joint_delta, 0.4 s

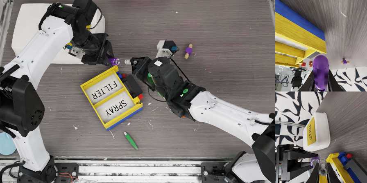R joints 45 92 50 13 6 74, 334 10 157, 70 55 -46, -13 -53 -84, 14. L joints -20 115 102 -72 28 -94, 352 96 135, -9 -46 -88, 96 -26 3, 24. Camera -8 -7 851, 33 1 -94, 0 -100 -2

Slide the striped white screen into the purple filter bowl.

R506493496533489499486 L501500507503508487476
